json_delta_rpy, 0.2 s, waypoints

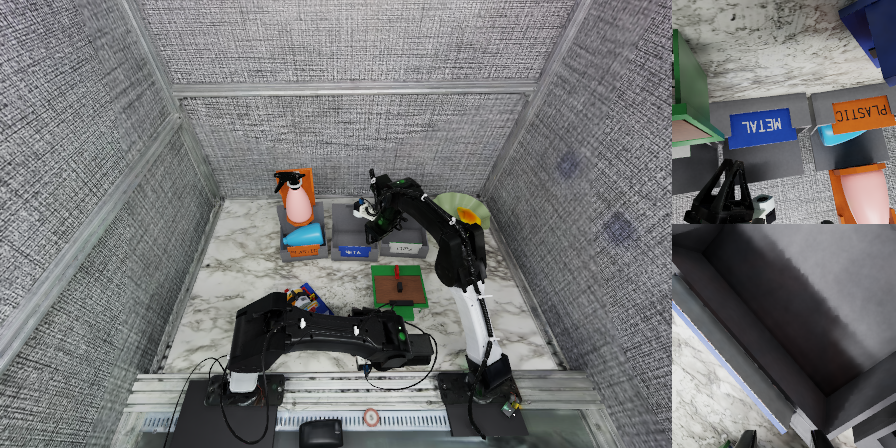R 425 -56 110, 2 32 -95, 69 -69 -22, 24. L 156 3 150, 77 18 -60, -9 98 18, 25. Camera -156 56 856, 66 1 -75, -1 -100 -2

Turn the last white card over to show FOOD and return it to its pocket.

{"right": {"position": {"x": 3.0, "y": -15.4, "z": 22.0}, "rotation": {"roll": -0.8, "pitch": 2.4, "yaw": -14.1}, "grip": 0.27}, "left": {"position": {"x": -0.4, "y": -0.5, "z": 0.5}, "rotation": {"roll": 0.6, "pitch": 0.2, "yaw": -0.7}}}
